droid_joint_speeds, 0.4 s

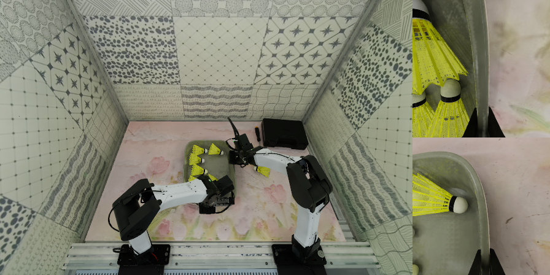R joints 28 113 74 -18 0 28, 427 -79 51, 47 25 -85, 6 -97 -25, 10. L joints -59 98 62 -50 -12 31, 188 61 49, 19 5 -98, -98 -1 -19, 9. Camera -106 62 878, 63 0 -77, 0 -100 0

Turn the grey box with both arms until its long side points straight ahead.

[0.00, -0.01, -0.03, 0.03, 0.01, 0.01, 0.95, 0.00, 0.00, 0.00, 0.00, 0.00, 0.01, 0.96]
